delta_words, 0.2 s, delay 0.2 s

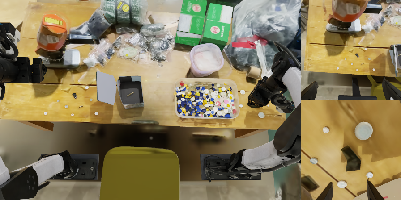R 420 804 276, 0 100 -1, -63 -1 -77, 47. L -353 551 273, -2 89 46, 100 0 3, 92. Camera 851, 0 95 32, 100 0 0

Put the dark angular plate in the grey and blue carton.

R right 2 down 5 near 6 cw 1 open 1 L right 0 tipaway 0
